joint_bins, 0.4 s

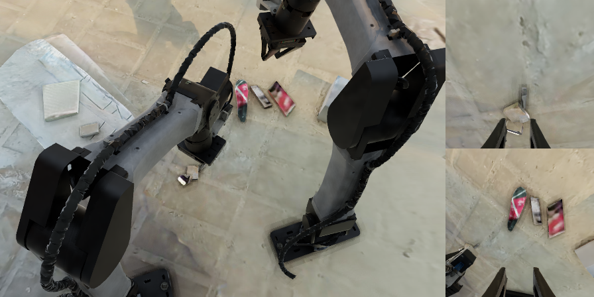R joints -5 110 113 -90 -10 -5, 367 -222 203, 8 17 -98, 2 -99 -17, 29. L joints -44 108 78 -59 0 7, 247 -21 58, 1 0 -100, -78 -63 -1, 26. Camera -2 15 697, 36 -13 -92, -31 -95 2

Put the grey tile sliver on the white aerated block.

128 128 128 128 128 128 82 128 128 128 128 128 128 70
